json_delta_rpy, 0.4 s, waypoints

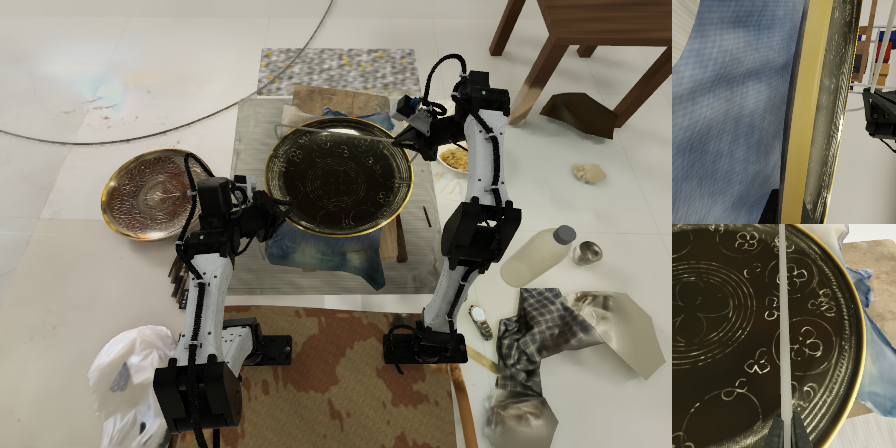R 412 -138 349, 25 76 -60, 97 -23 10, 4. L 269 102 302, 54 -74 -40, 23 -33 91, 6. Camera -148 18 1016, 46 -2 -89, -1 -100 1

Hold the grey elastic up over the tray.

{"right": {"position": {"x": -0.9, "y": 0.0, "z": -14.8}, "rotation": {"roll": 0.1, "pitch": 2.5, "yaw": 0.0}, "grip": 0.01}, "left": {"position": {"x": 21.4, "y": 1.1, "z": -1.1}, "rotation": {"roll": 0.7, "pitch": -2.0, "yaw": 1.6}, "grip": 0.00}}
